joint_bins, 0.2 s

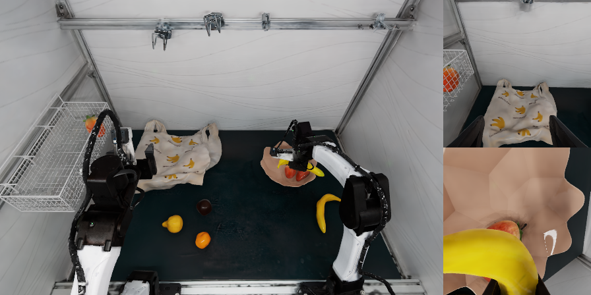R joints 9 112 92 -46 8 -66, 463 -246 116, 41 -7 -91, 87 -27 41, 29. L joints -4 48 66 -28 -5 0, 293 297 408, 98 2 -18, 2 -100 0, 71. Camera -128 74 902, 65 -1 -76, -1 -100 1

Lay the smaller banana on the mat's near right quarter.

165 88 67 156 174 169 60 128 128 128 128 128 128 195
